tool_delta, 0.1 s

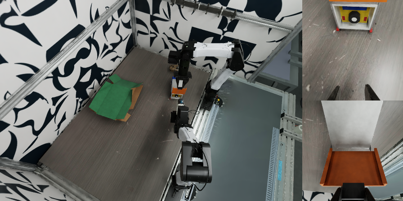R 186 780 556, -3 93 -38, 100 1 -7, 29. L 171 882 420, 3 69 73, 100 1 -5, 35. Camera 944, 0 87 50, 100 0 0

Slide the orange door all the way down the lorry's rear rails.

R497499492500501501486 L500500500500500500501
